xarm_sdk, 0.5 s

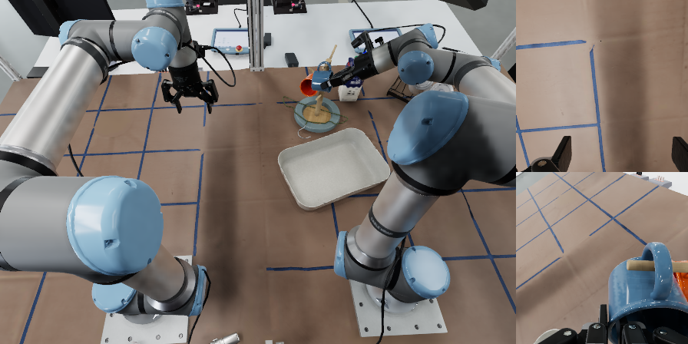R 605 -220 270, 15 77 -62, 80 -46 -37, 11. L 467 199 311, -12 -1 -99, -9 -100 2, 88. Camera -121 24 940, 51 0 -86, -4 -100 -2
right.set_servo_cartesian([605.2, -219.8, 269.8, -149.1, -43.3, 37.7])
right.set_gripper_position(107)
left.set_servo_cartesian([466.7, 199.0, 311.2, 178.6, 6.6, -5.6])
left.set_gripper_position(850)

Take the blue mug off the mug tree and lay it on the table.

right.set_servo_cartesian([573.7, -200.8, 290.7, -148.4, -43.2, 37.5])
right.set_gripper_position(2)
